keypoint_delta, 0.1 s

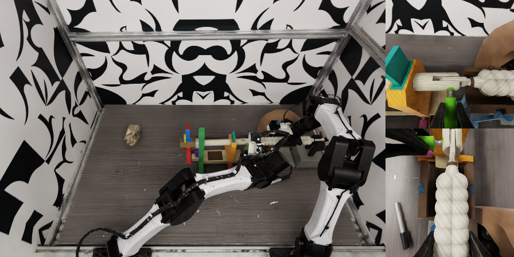R 344 743 537, -54 84 7, -2 -9 100, 39. L 222 743 492, -2 44 90, 100 -2 3, 13. Camera 882, 0 78 63, 100 0 0

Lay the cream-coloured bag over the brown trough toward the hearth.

R497500500497496510496500480 L500499505485498500511498501
